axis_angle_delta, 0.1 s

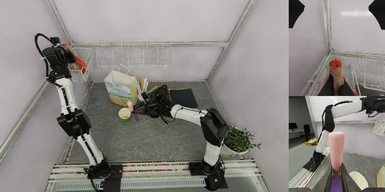R 262 132 274, -30 95 -1, 95 30 -2, 20. L 573 517 465, 99 14 -1, 14 -99 1, 9. Camera -119 76 875, 63 -2 -78, -3 -100 0

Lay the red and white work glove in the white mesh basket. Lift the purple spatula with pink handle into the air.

right rotation: 0.66 -0.75 -0.01 0.2; gripper: 0.0
left position: 1.0 -0.4 -4.1; rotation: -0.22 0.96 -0.16 9.1; gripper: 0.0
